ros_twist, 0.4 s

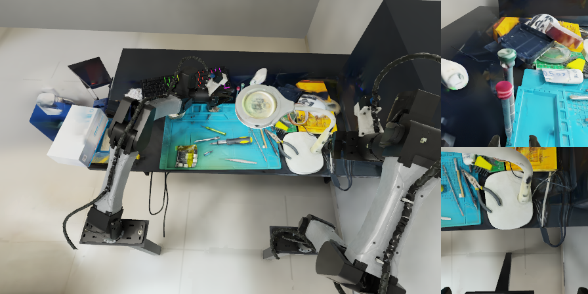R 190 -358 299, 46 -1 -89, -2 -100 0, 93. L 521 -50 80, 22 -94 -26, -97 -23 0, 23. Camera -118 -35 849, 47 1 -88, 4 -100 1

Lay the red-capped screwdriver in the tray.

right_twist: {linear: {x: 0.000, y: 0.000, z: 0.000}, angular: {x: 0.00, y: 0.00, z: 0.00}}
right_gripper: {position: 0.093}
left_twist: {linear: {x: 0.002, y: 0.000, z: -0.003}, angular: {x: 0.00, y: 0.00, z: 0.00}}
left_gripper: {position: 0.022}
